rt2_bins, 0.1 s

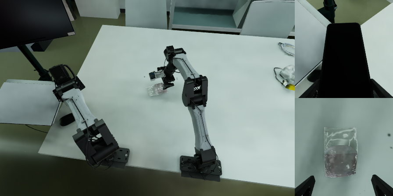R 458 0 78, -1 32 -95, 91 40 13, 94. L 238 457 222, 50 50 -70, 75 -65 6, 78. Camera -196 4 858, 55 8 -83, 13 -99 -1

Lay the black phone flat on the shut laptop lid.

0 128 128 128 128 128 129 1 128 138 127 128 127 142 155
